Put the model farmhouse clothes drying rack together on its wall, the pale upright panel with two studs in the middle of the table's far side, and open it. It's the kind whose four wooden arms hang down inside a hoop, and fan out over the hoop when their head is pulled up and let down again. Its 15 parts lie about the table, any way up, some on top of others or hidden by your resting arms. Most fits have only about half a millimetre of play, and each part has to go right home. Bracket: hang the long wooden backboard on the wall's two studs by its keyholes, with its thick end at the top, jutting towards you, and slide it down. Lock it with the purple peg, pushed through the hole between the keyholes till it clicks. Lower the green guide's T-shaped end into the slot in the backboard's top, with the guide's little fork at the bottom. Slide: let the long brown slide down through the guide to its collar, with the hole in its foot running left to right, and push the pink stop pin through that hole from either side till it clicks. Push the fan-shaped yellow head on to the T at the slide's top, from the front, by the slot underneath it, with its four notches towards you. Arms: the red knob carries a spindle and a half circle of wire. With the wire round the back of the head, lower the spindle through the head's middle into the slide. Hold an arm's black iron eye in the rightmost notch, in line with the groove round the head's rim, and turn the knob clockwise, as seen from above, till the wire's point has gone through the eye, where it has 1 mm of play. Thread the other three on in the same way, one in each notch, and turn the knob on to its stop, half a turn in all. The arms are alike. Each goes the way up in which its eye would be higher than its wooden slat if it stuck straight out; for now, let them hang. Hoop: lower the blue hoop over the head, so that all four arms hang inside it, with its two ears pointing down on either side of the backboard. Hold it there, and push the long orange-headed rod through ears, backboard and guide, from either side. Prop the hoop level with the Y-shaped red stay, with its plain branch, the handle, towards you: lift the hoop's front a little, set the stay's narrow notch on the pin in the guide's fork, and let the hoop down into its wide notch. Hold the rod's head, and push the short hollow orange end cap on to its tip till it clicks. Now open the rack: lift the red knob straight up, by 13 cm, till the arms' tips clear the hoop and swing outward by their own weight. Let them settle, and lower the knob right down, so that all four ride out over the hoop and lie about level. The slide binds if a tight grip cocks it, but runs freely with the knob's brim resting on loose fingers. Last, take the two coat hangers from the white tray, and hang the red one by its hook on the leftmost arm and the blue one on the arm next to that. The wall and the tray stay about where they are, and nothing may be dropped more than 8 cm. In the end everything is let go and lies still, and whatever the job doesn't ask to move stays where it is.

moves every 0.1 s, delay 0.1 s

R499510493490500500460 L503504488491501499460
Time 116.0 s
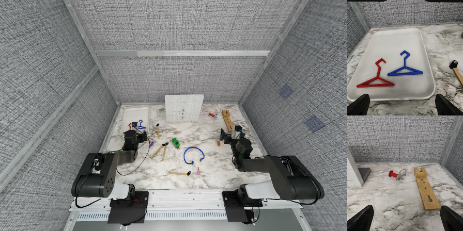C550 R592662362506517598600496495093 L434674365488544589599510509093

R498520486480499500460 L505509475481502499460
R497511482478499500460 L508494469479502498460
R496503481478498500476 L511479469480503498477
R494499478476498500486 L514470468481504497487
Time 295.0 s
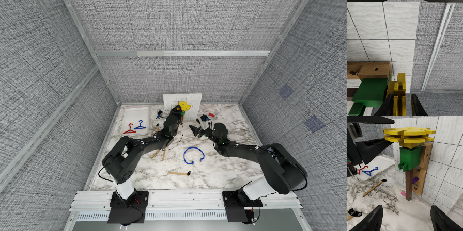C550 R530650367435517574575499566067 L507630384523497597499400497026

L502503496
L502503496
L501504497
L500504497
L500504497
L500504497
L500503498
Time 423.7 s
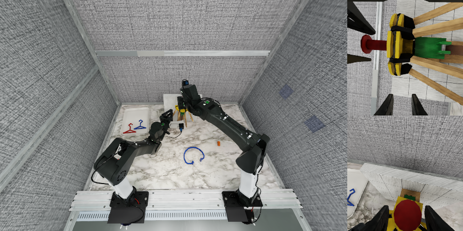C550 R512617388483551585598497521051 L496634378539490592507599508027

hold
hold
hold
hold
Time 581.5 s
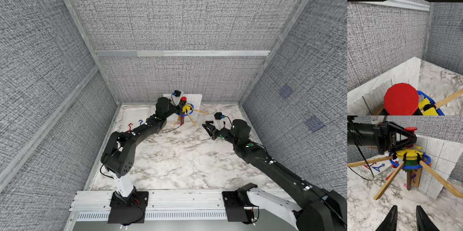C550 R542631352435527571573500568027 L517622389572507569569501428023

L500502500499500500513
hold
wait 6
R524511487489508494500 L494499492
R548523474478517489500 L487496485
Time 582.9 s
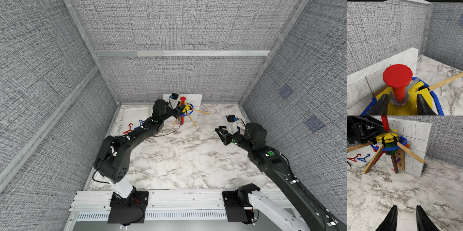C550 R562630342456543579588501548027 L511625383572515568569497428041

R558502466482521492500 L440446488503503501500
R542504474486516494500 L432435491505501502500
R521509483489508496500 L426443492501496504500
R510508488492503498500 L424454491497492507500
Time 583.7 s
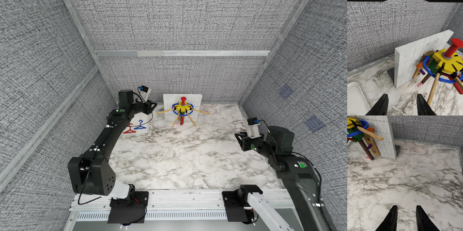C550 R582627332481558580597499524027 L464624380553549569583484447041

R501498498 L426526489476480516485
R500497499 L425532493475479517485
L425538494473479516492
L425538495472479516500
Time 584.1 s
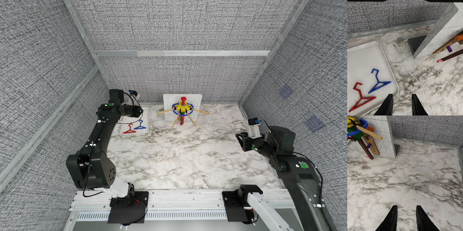C550 R582627332481558579597499524027 L444635377533574559594483469027

L430539499473481515500
L435541502474482514500
L446550505474484512500
L455556508473485510500
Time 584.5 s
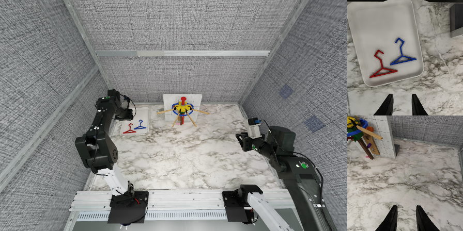C550 R582627331481558579597499524027 L423656376511595528599490495027

L465557514476487508500
L471555518480489507500
L476539517488492506500
L481524516495494505500
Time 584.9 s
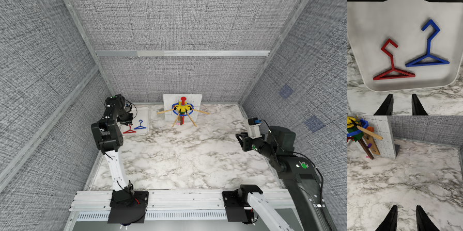C550 R582627331481558579597499524027 L416679380505600500600495507027

L485504512501496504500
L488492512505497504500
L489488512506498503500
L490489512506498503500
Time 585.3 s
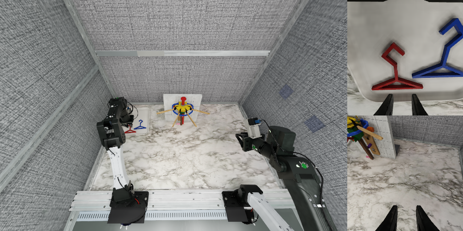C550 R582627331481558579597499524027 L415683380503600495600497509027

L490490513507498503500
L491493511506499502500
L492494510506499502500
L493494510505499501500
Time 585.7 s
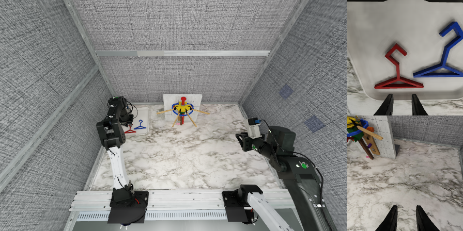C550 R582627331481558579597499524027 L414681381502600496599498510027

L495495508504500501500
L498496506
hold
L501501499
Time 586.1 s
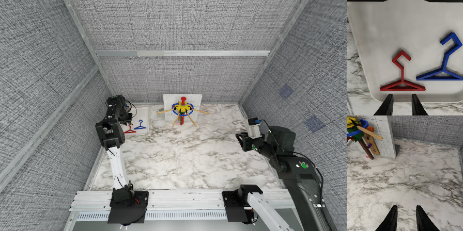C550 R582627331481558579597499524027 L412680383501600501599499511027

L501501498
L501501498
L501501499
L501501499
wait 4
L500510502501500500500
L499520506502500501500
L500527503500500500500
L500528502
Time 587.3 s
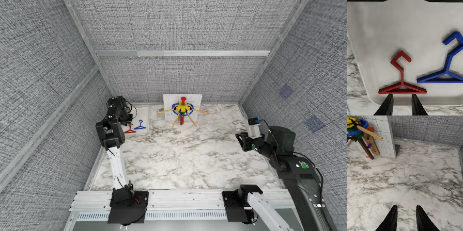C550 R582627331481558579597499524027 L412684383501600500599499511027

L500523501
L500519500500500500500
L499510503
L499507504
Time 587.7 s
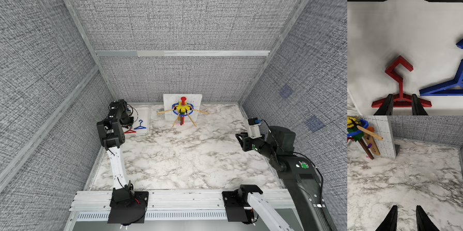C550 R582627331481558579597499524027 L412689382501600499599499511027

L500509502
L500511499
L501511498
L501509498
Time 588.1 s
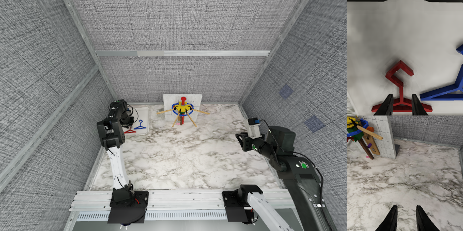C550 R582627331481558579597499524027 L412691383501600500599499511027

L500506499
L500505499
L501505498
L501505498
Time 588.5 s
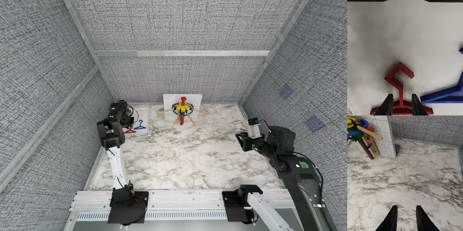C550 R582627332481558579597499524027 L412692383501600500599499511027

L501504498
L500501500
hold
hold
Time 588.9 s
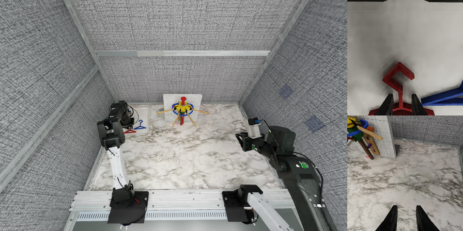C550 R582626332481558579597499524027 L412693382501600500599499511027

L500500501499500500473
L500500501499500500473
L500500501500500500491
hold
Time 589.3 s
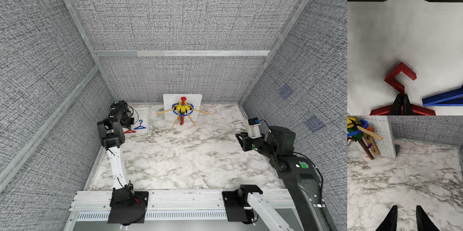C550 R582626332481558579597499524027 L412693383500600500599500511004

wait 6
L503487503502501498497
L506475506505502496497
L512462515515506493497
L518451521524509489497
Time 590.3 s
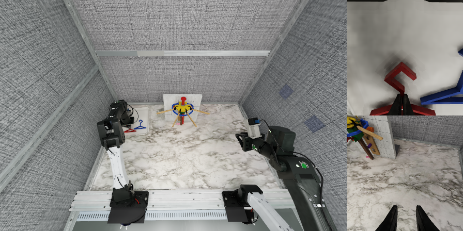C550 R582626332481558579597499524027 L412691384502600502599498510004

L526441518533513485497
L529429519542515483497
L532422518550517480497
L535420521555519479497
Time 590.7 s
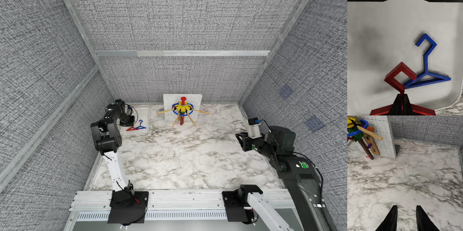C550 R582626332481558579597499524027 L421680384521594527598479496004

L537420520557521478497
L540418519559522478497
L543417513558525479497
L545415506558527481497
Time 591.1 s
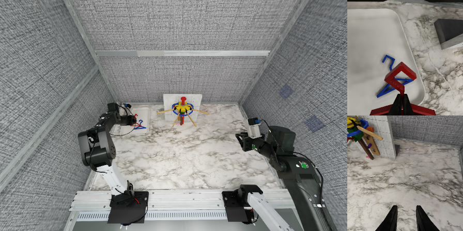C550 R582626332481558579597499524027 L430668385544571555590465473004

L549417500555530484497
L552421493553532486497
L555428489548534488497
L558434484544535491497
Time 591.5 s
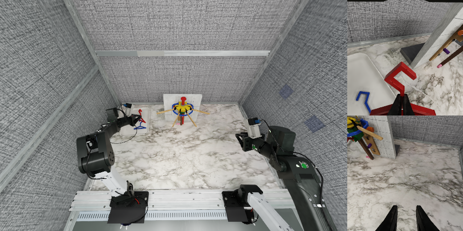C550 R582626332481558579597499524027 L444653385571530564571470436004

L557443481539533493497
L552457479533530495497
L542475480524524496497
L535483482519520497497
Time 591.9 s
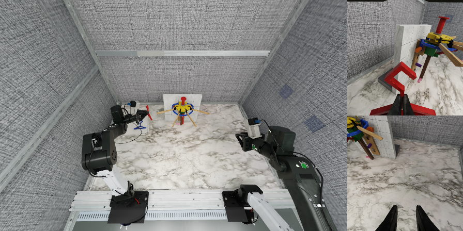C550 R582626332481558579597499524027 L458642383587508549550488414004

L528486485514514499497
L524487488510509500497
L521488490507505500497
L520490492506503500497
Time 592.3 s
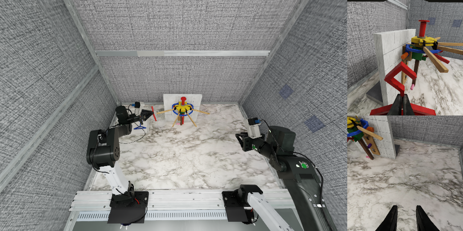C550 R582626332481558579597499524027 L466641381592502538538495408004

L518491493505502500497
L517492495504501500497
L514492495504501500497
L511492495503500500497
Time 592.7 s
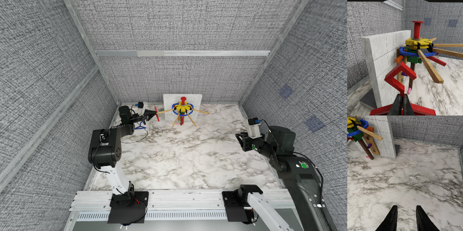C550 R582626332481558579597499524027 L471640380594501535535497406004

L507492495503500500497
L505493496503500500497
L504493495503500500497
L504492495503500500497
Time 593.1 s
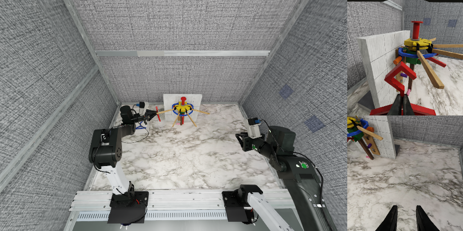C550 R582626332481558579597499524027 L472640380594501535535497406004

L504493495503500500497
L504493495503500500497
L503492496504500500497
L502491497504500500497
L500490498504500500497
L500492498
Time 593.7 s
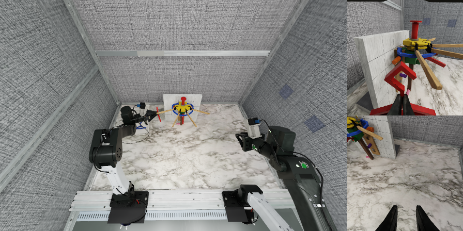C550 R582626332481558579597499524027 L473640379594500535535497406004

L500493498
L500496499
hold
hold
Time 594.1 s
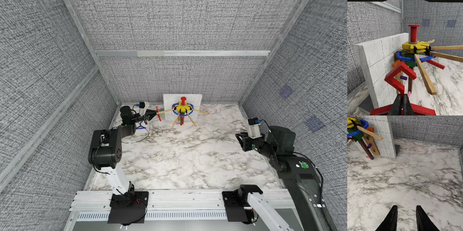C550 R582626332481558579597499524027 L473638379594499535535500406004

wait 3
L501501497499499500497
L502500493
L503498490499498501497
L504495490
L504495491
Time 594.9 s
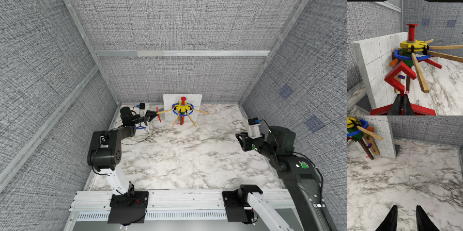C550 R582626332481558579597499524027 L474638376594500535535499406004

L504499492
L503504492
L504506491
L502504494
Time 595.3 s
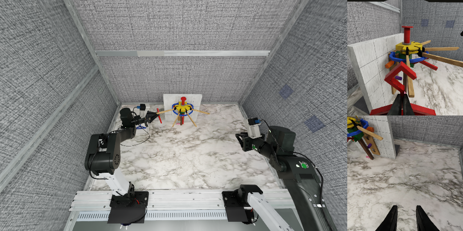C550 R582626332481558579597499524027 L475637373593500536536499407004

L501501497
L500498500
hold
hold
hold
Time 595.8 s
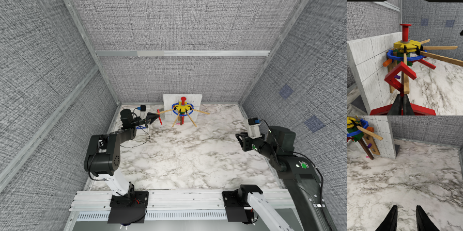C550 R582626332481558579597499524027 L476638372593501536536498407004

hold
hold
hold
L502503498500499500497
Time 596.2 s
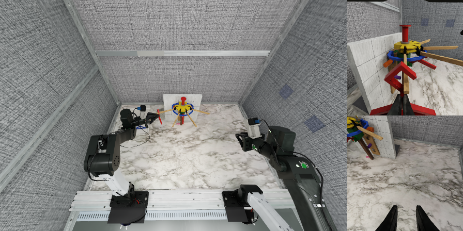C550 R582626332481558579597499524027 L476637372593501536536500407004

L503505496
L505506497
L506505500
L506503502
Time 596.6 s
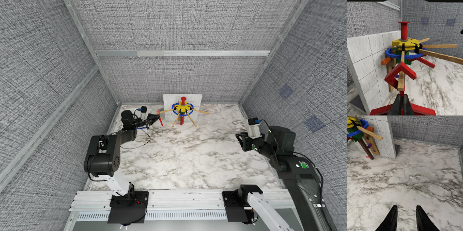C550 R582626332481558579597499524027 L477639371593501537537499407004

L507505504
L508506505
L508508506
L508509508
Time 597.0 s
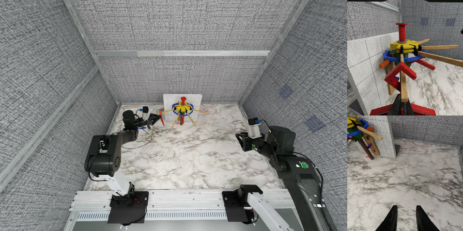C550 R582626332481558579597499524027 L479638371593500537537501407004

L508510509
L508511510
L508511511
L504508510
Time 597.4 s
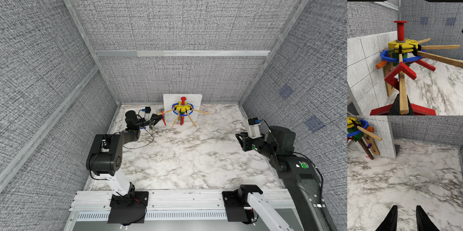C550 R582626332481558579597499524027 L482640371593501537537500407004

L502506510
L500503509
L500503508
L500503508
